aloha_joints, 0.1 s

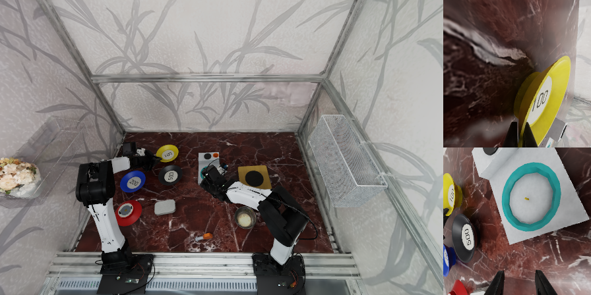R joints 45 100 58 -7 5 70, 329 -4 80, 53 39 -75, -29 -75 -59, 33. L joints 8 124 76 -6 37 -52, 508 279 30, 54 -53 -65, 49 -42 76, 3. Camera -107 -85 905, 63 1 -78, 1 -100 -1
[0.146, 2.167, 1.329, -0.103, 0.652, -0.914, 0.04, 0.789, 1.745, 1.004, -0.123, 0.087, 1.220, 0.35]

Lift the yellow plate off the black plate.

[0.143, 2.177, 1.330, -0.109, 0.641, -0.914, 0.00, 0.817, 1.838, 1.088, -0.068, 0.059, 1.344, 0.27]
